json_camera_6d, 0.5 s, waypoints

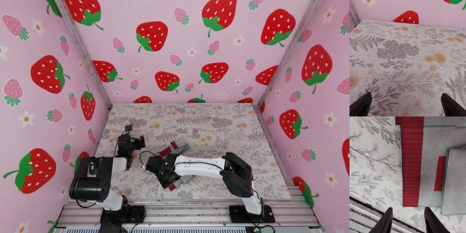R -30 327 814, -5 55 83, 83 -44 34, 42. L -239 125 950, 1 -38 93, 100 -8 -4, 94. Camera 896, -1 -64 -77
{"right": {"position": [-0.030, 0.327, 0.814], "rotation": [-0.555, -0.708, 0.436, 0.830, -0.438, 0.344], "gripper": 0.042}, "left": {"position": [-0.239, 0.125, 0.950], "rotation": [-0.088, -0.922, -0.376, 0.996, -0.078, -0.042], "gripper": 0.094}}

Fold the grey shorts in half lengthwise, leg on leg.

{"right": {"position": [-0.033, 0.362, 0.856], "rotation": [-0.528, -0.721, 0.449, 0.848, -0.419, 0.325], "gripper": 0.038}, "left": {"position": [-0.239, 0.125, 0.950], "rotation": [-0.088, -0.922, -0.377, 0.996, -0.078, -0.042], "gripper": 0.094}}
